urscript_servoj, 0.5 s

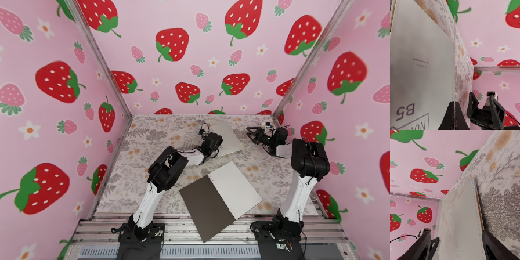R joints -14 127 65 44 -59 58, 521 -288 88, 69 70 -16, 8 -30 -95, 65. L joints -42 131 83 27 -7 -80, 478 -95 85, 77 -53 -36, 16 -38 91, 2. Camera -51 64 799, 64 0 -77, -1 -100 0
servoj([-0.2391, 2.2096, 1.1347, 0.7599, -1.0211, 1.0207]) # right
rq_move(82) # right
servoj([-0.7257, 2.2867, 1.4450, 0.4709, -0.1240, -1.3923]) # left
rq_move(250) # left

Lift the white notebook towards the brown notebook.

servoj([-0.2322, 2.2126, 1.1011, 0.8366, -0.9979, 1.0485]) # right
rq_move(80) # right
servoj([-0.7407, 2.3059, 1.4341, 0.6432, -0.2128, -1.4632]) # left
rq_move(255) # left
